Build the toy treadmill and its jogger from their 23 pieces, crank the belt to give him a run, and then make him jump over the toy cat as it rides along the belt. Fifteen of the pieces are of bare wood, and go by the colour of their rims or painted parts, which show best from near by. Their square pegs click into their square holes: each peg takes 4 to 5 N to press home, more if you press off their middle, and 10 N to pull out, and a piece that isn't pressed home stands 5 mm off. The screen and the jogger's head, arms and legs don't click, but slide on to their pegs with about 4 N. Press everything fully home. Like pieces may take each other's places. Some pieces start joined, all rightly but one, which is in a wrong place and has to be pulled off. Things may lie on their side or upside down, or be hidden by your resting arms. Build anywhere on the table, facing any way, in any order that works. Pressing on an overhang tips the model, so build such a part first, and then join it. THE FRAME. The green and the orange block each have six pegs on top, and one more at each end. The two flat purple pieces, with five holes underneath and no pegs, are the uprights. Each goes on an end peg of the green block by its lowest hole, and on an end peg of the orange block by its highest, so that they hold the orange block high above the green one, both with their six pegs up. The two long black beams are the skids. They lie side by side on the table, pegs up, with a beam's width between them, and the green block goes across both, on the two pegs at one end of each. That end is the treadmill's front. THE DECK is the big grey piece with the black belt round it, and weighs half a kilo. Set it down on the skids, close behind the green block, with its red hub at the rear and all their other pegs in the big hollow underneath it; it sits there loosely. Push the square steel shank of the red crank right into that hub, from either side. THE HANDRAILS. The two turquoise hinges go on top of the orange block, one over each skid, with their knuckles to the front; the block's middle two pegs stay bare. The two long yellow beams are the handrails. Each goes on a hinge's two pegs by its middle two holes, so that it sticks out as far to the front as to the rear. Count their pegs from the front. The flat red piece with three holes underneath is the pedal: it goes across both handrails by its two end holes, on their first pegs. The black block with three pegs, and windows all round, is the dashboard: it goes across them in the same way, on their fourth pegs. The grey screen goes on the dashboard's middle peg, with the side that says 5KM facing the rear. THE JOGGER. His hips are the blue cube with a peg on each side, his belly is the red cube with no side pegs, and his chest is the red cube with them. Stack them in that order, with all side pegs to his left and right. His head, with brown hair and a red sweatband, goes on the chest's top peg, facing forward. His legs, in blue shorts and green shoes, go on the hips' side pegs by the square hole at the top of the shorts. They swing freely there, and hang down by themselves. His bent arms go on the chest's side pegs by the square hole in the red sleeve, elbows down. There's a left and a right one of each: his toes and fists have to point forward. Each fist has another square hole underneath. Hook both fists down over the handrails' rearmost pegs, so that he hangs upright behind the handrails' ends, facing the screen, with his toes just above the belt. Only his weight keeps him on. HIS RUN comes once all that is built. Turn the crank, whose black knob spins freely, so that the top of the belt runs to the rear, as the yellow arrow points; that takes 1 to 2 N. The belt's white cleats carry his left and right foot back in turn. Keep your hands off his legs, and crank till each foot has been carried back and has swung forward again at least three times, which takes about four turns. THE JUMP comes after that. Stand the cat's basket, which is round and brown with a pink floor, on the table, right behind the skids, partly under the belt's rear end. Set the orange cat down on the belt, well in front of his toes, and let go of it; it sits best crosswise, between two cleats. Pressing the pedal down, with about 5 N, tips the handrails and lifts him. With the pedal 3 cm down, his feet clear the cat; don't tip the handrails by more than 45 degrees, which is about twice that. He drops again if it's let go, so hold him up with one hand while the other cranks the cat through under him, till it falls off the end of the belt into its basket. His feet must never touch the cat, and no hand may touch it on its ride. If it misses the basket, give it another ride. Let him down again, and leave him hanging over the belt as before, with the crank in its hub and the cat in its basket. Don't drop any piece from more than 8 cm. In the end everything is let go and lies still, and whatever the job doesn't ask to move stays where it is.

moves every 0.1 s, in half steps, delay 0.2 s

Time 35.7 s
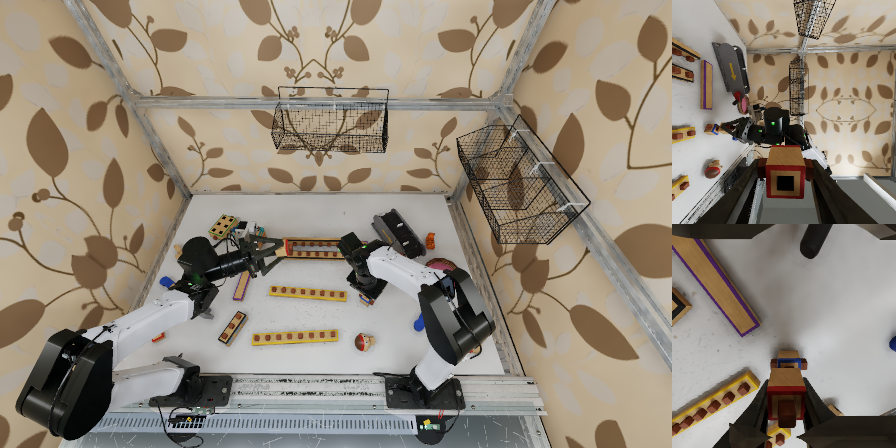C551 R521702341510598514578501438031 L463648347593500536501400498053

R507512490
R507510490
R507510490
R506508492
R505506493
R505506493
R503506495
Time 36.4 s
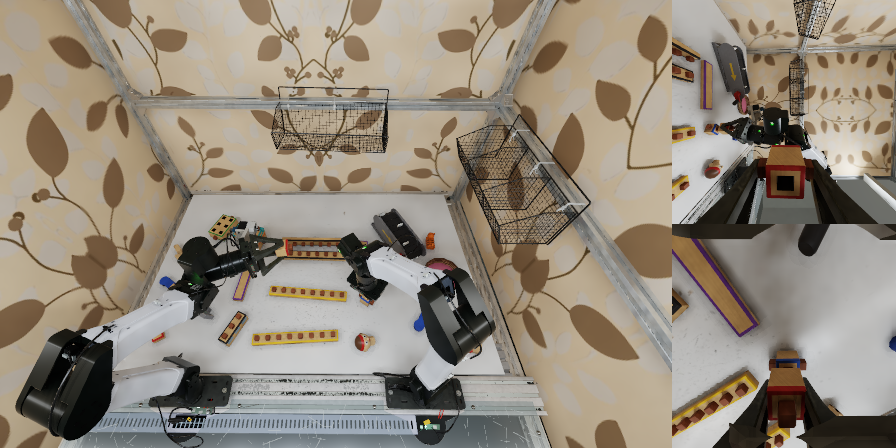C551 R521703340511598514578500438031 L463648347593500536501400498053

hold
hold
hold
hold
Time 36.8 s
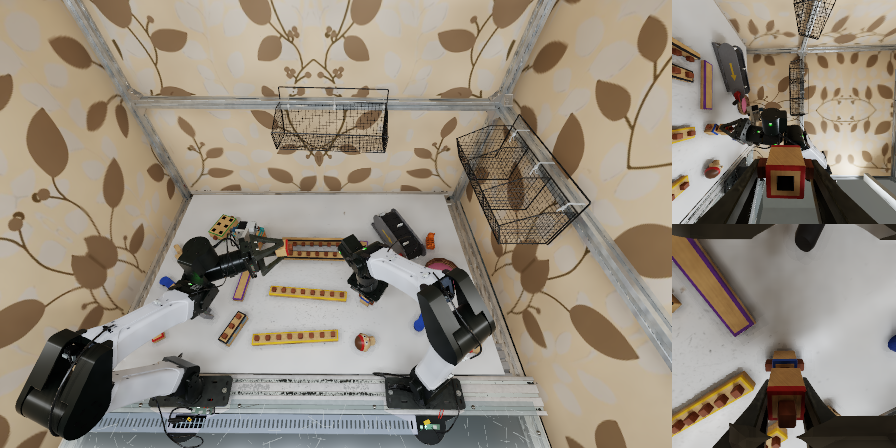C551 R521704339511599513579499438031 L463648347593500536501400498053

R500502500
R500504500
hold
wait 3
R500504500
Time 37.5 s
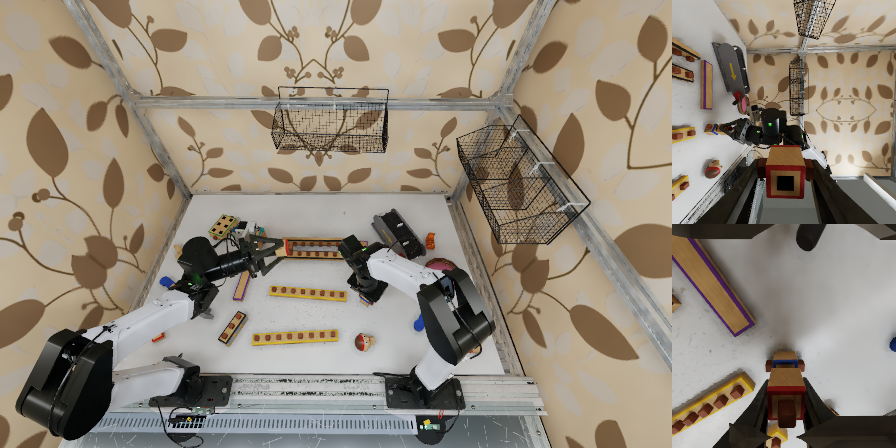C551 R521704340511599513579499438031 L463648347593500536501400498053

R500506500
R500506500
R500504500
hold
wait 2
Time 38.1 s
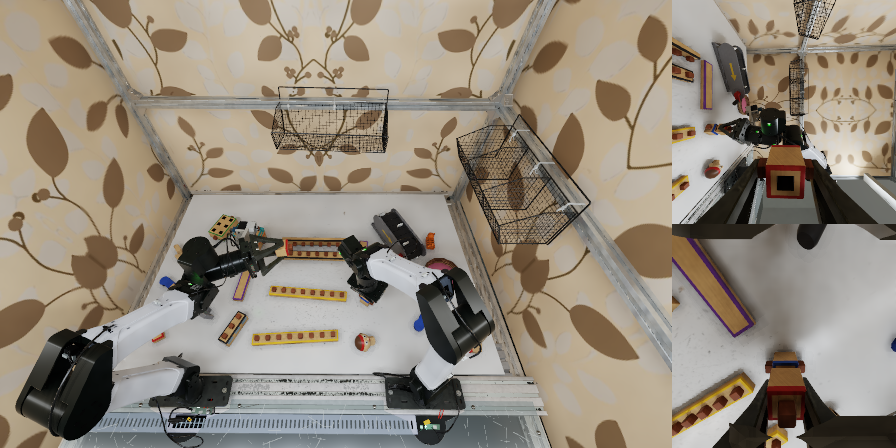C551 R521705340511599513579499438031 L463648347593500536501400498053

R500504500
R500506500
R500504500
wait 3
R503510492497500498490
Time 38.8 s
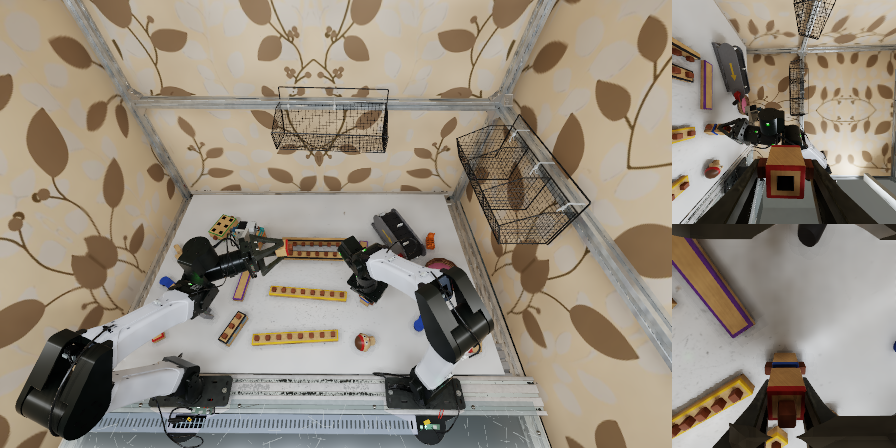C551 R521705339511599513579499438031 L463648347593500536501400498053

R503518485492500497490
R505528479490500497490
R508534471485500497490
R508540464481500496490
R511544457479500495490
R511544457479500495490
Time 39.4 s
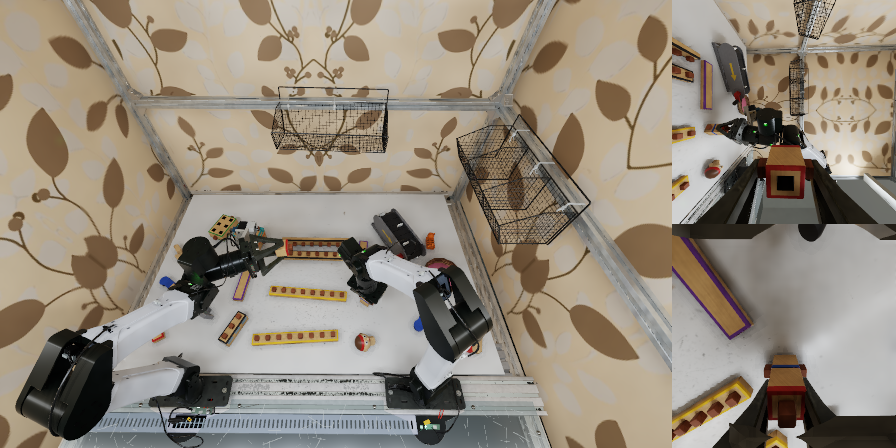C551 R521707339512599513579499438031 L463648347593500536501400498053

R511544457479500495490
R511544457478500497490
R510542458478500497490
R508532469482500497490
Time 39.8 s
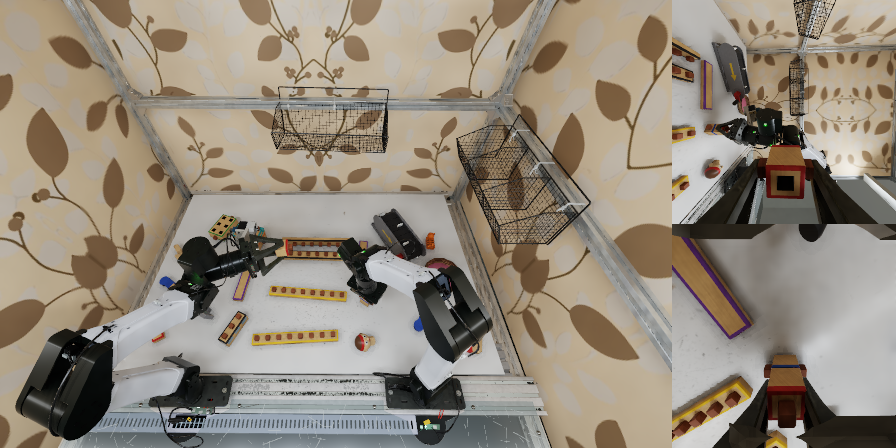C551 R521707339512598513579499439031 L463648347593500536501400498053

R505520479488500499490
R501508491496500499490
R499498502500500500490
R499498502500500500518
R499498502500500500518
R499498502500500500515
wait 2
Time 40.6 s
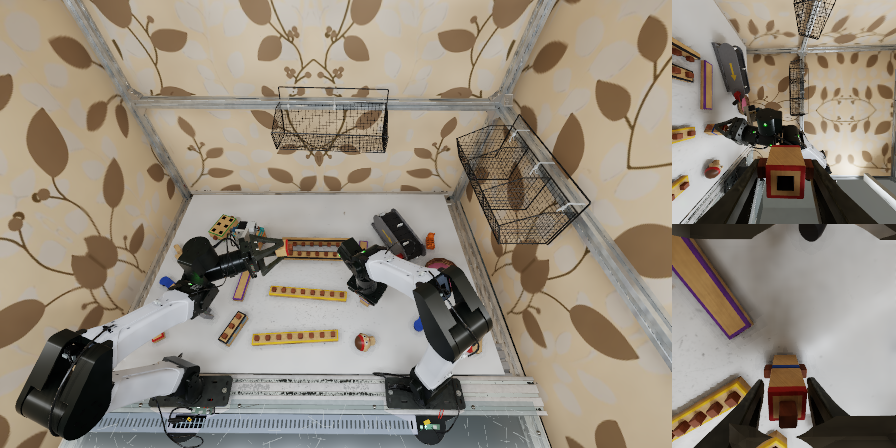C551 R521707339512598513579499439047 L463648347593500536501400498053

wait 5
R495472497 L518502488502514501490
R493446493 L536504474504526501490
R488420489500500503500 L553504459507540500490
R487402484501498506500 L562496448513550499490
R473408486508486523500 L546482459514538498490
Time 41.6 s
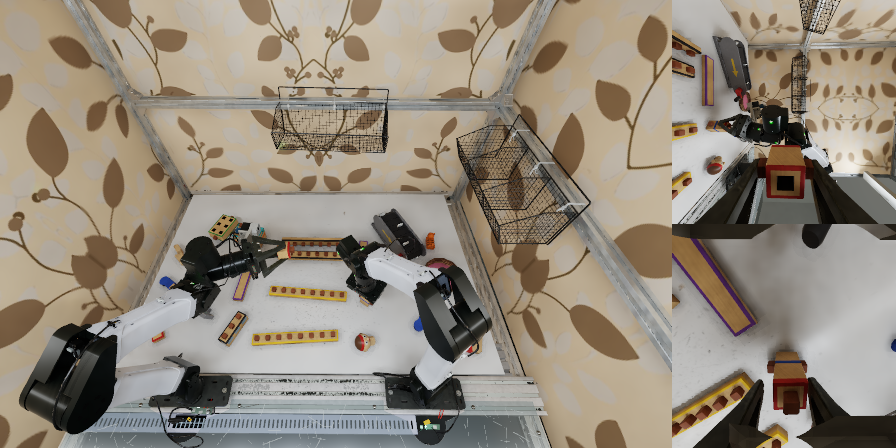C551 R520702340512598513580498440047 L466652345596502529502400501053

R458422487511474540500 L526474474515524496490
R444436489516460553500 L510472485512512496490
R432442496523450561500 L507476493510508497490
R427440502530444561500 L508478496508506499490
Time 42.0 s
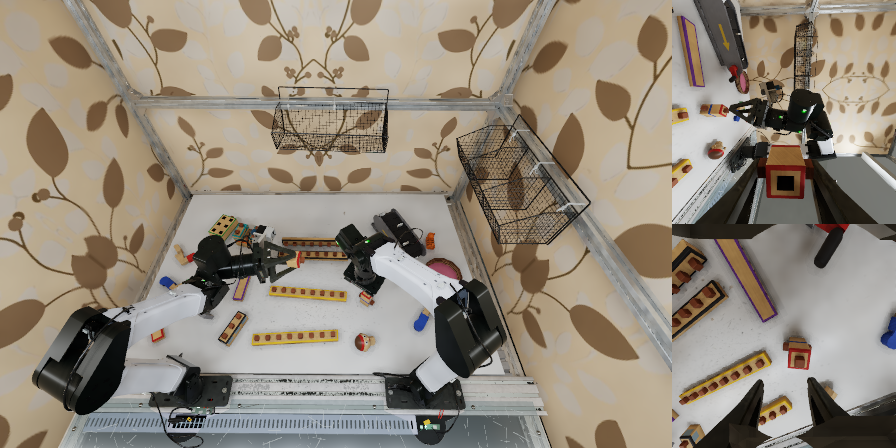C551 R515688339497598520585513448047 L471652340599501515501400498053

R424430510539442562500 L507478497508504499490
R422422516549438559500 L507480497508504499490
R424416517553438557500 L507482497507504497490
R426414518561436553510 L507482497507504497490
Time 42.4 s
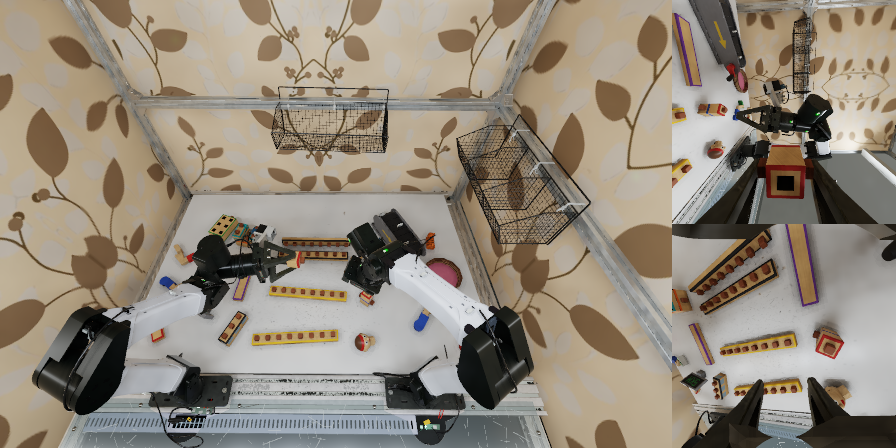C551 R507681339466590528587541474047 L471652340599501514501400497053

R426410521564436551510 L507482497507504497490
R431410517571438548505 L506484499504504498490
R436406518575438546500 L506484499
R441404514580440542500 L506484499
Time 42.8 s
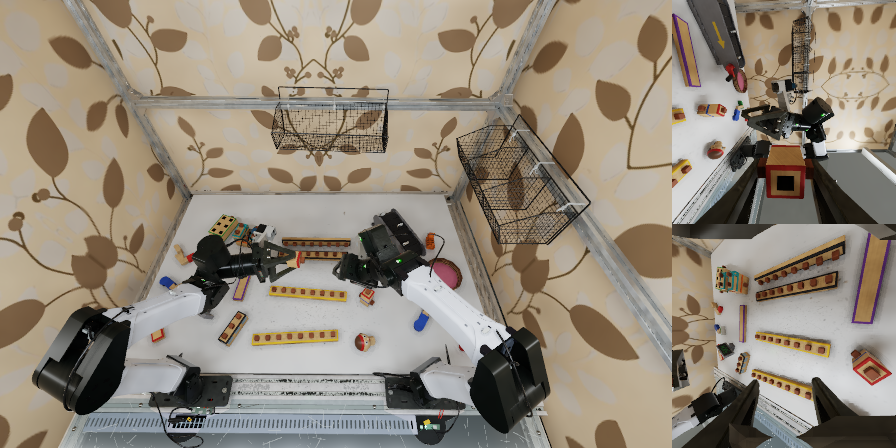C551 R500674341443575534580559505057 L471651340599500514501400496053

R446402511585440543500 L506484499
R452404505590442539500 L506484499
R460406498591444538500 L506484499
R465406490596446534500 L506486499
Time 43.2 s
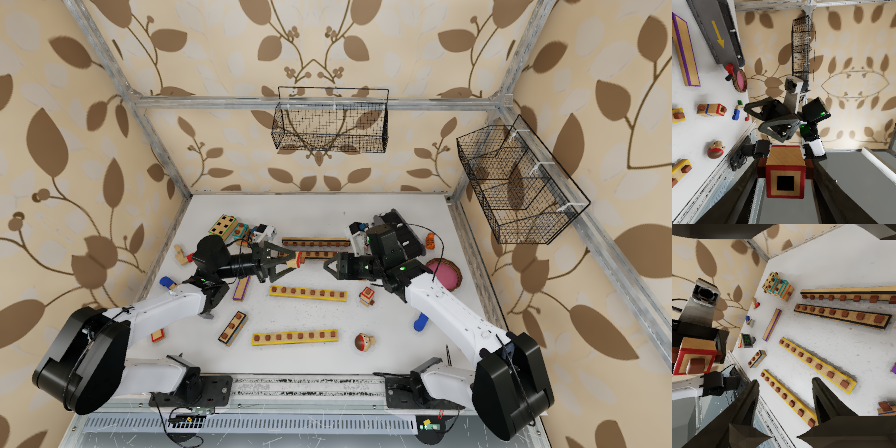C551 R493667344423553536564564542057 L471651340599500513501400496053

R472410485599446534500 L506492499
R480420473600448529500 L504498498
R484428467599450526500
R488436455601452523500
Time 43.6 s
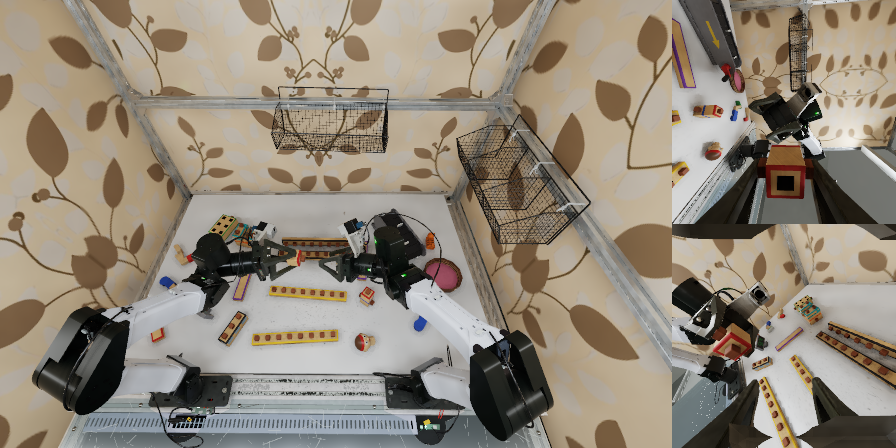C551 R488659344409526531540546579057 L471650340599499512500400494053

R491440447603454521500
R473450456583464518500
R452458468563474515500
R459466478541484512500
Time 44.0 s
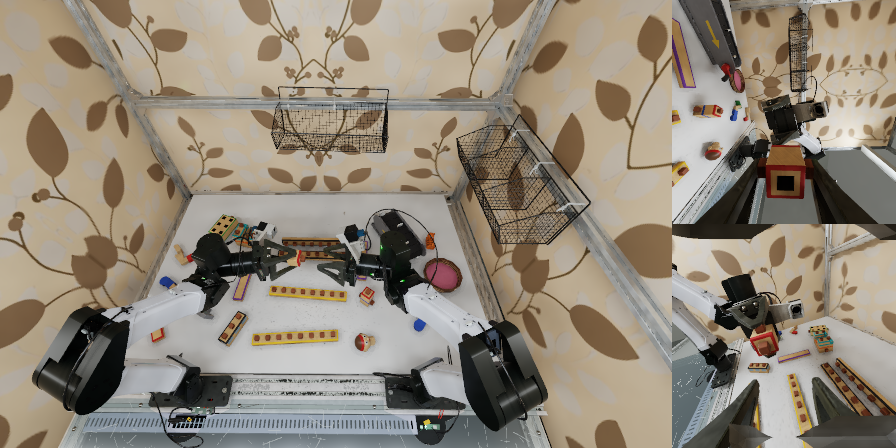C551 R486654341402508520521513597057 L471650340599499512500400494053

R475470480527488510500
R497464490523494509500
R500468493519496508500
R500472493515496506500
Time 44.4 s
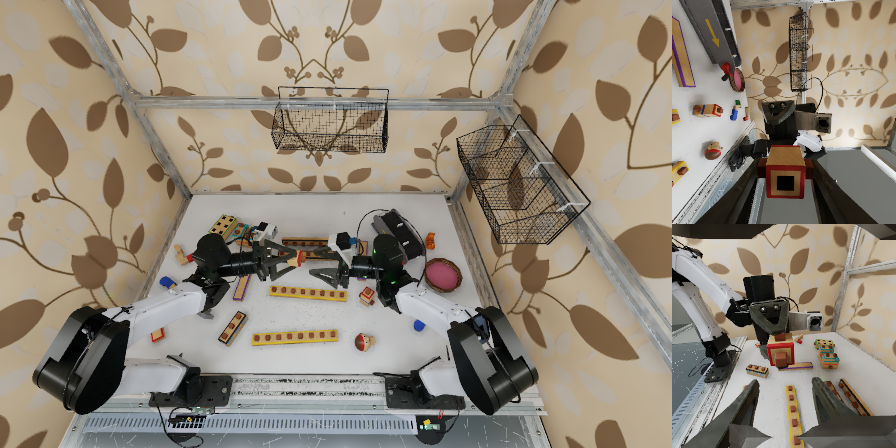C551 R480653339401504514514502599057 L472650340599499512500400495053

R500472493514496505500
R500474493513496506500
R500474493511496505500
R501476491511496505500
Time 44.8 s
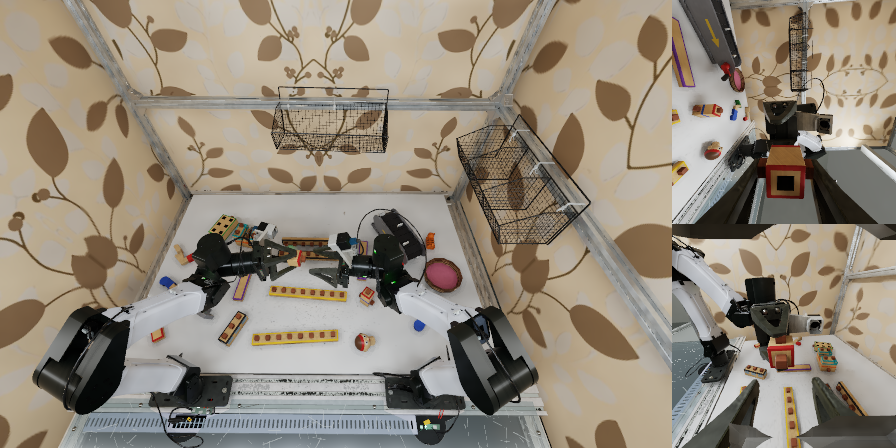C551 R480653339401503514514500599057 L472650340599499512500400495053

R501476491511496505500
R501476491511496505500
R501476491511496505500
R501476491511496505500
R500476493511496505500
R500478493508498506500
R502482494507498505500
R502486494505498503500
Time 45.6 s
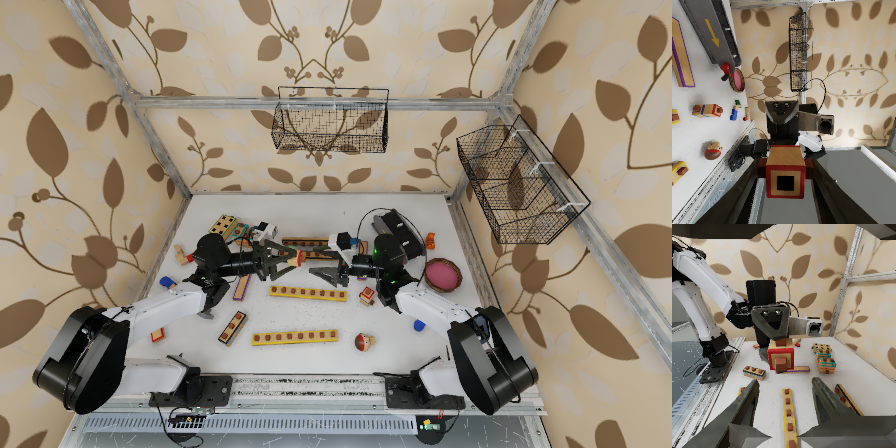C551 R480651339401502514514498599057 L472650340599499512500400495053

R502490494
R502490494
R500492493
R502492494
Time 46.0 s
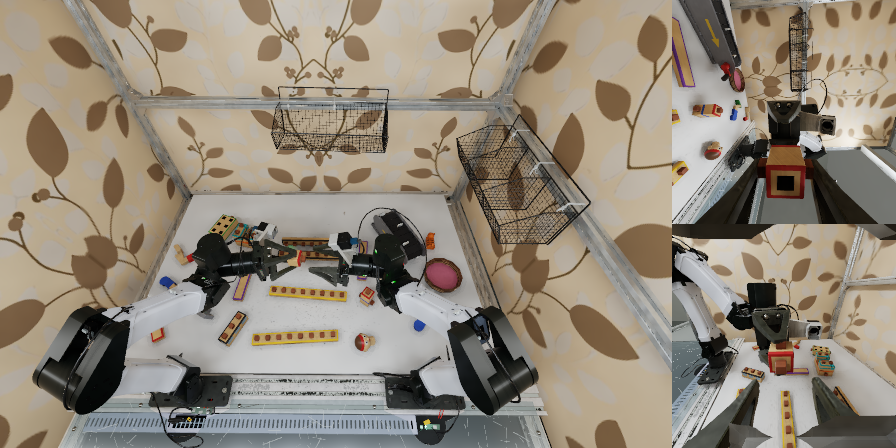C551 R480651339401501514514497599057 L472650340599499512500400495053

R502492494
R502492494
R502492494
R502492494
R482492494
R463492496503500502500
R452494498
R461502507
R468510517498506499500
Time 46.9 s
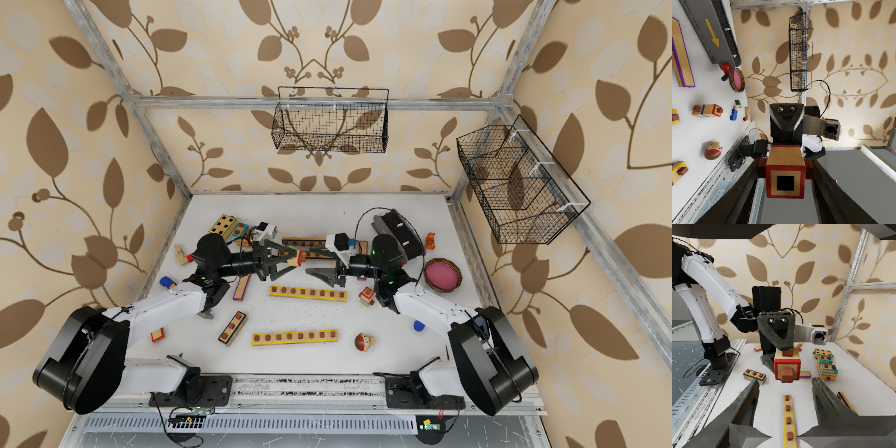C551 R476648336401499511511494599057 L472650340599499512500400495053

R474510519498506499500
R474508516
R476508513
R476508513
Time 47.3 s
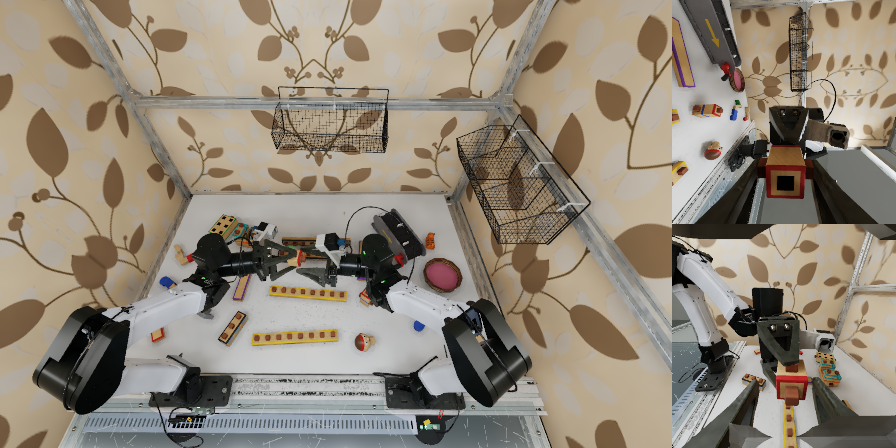C551 R472649337401499512512494599057 L472650340599499512500400495053

R476508513
R476510513
R482510512
R489510509
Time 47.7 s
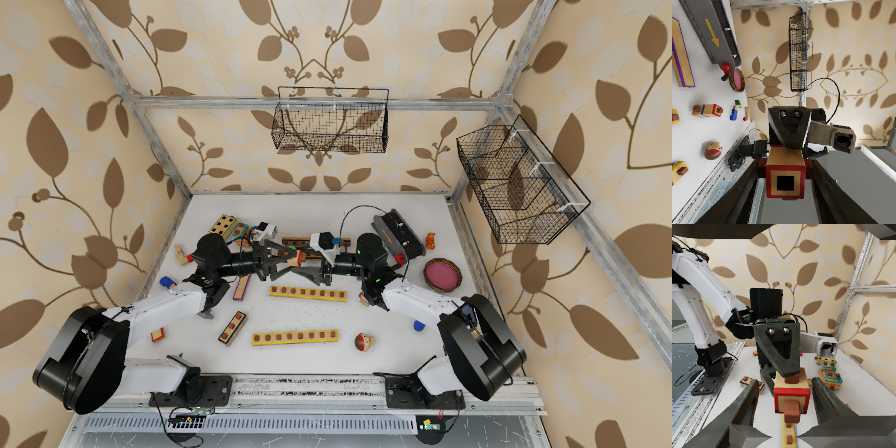C551 R469648338401499512512494599057 L472650340599499512500400495053

R493510510
R494510508
R494510508
R494510508
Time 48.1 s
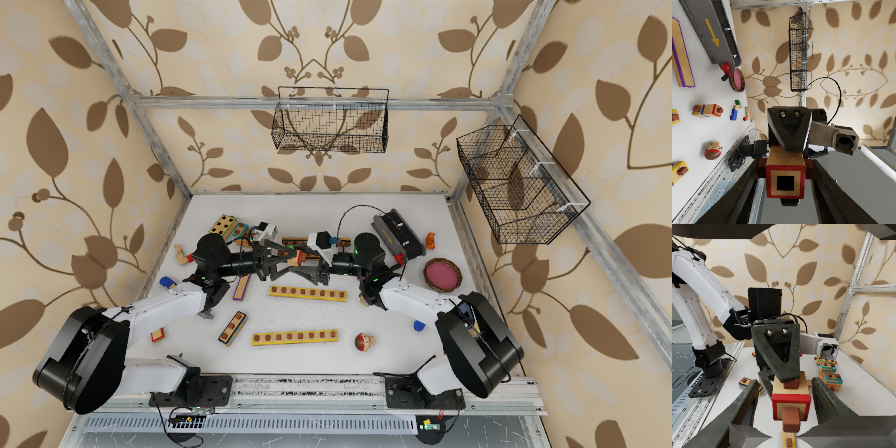C551 R468648338401499512512494599057 L472650340599499512500400495053

R494510508
R493510507
R494508505
R496506502
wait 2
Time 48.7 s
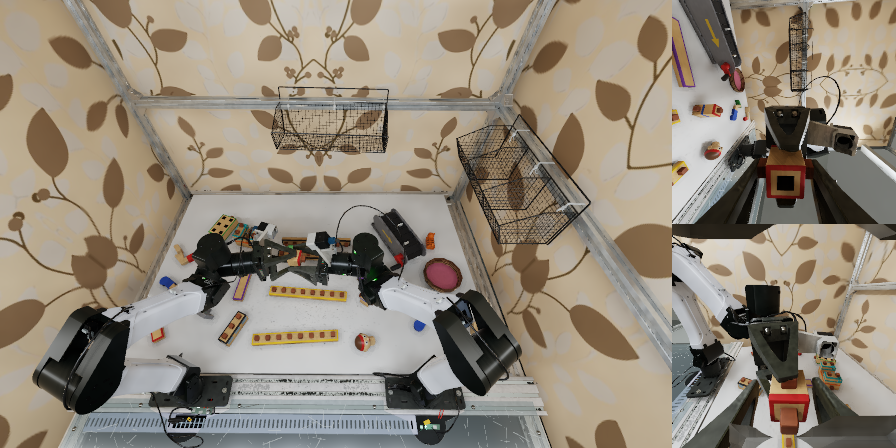C551 R468649339401500513513495599057 L472650340599499512500400495053

hold
hold
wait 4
R500500500500500500460
R500500500500500500460
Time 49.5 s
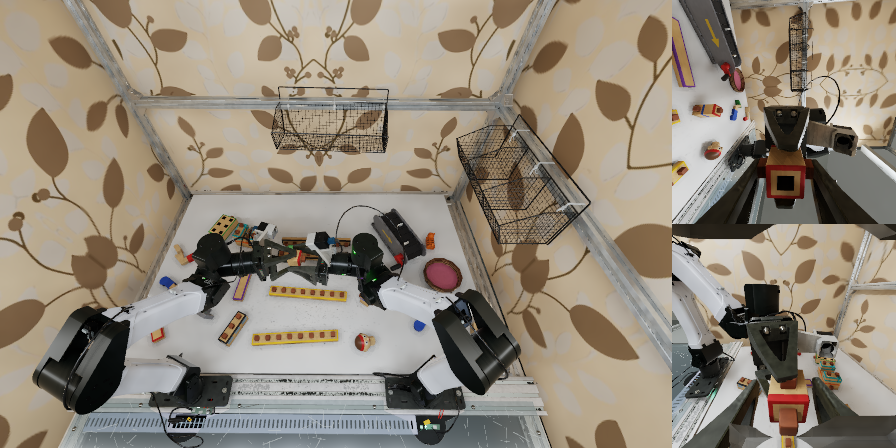C551 R468650339401500514514494599057 L472650340599499512500400495053

R500500500499500502470
R500500497499500502478
R500500497499500502478
R500500497500500500478
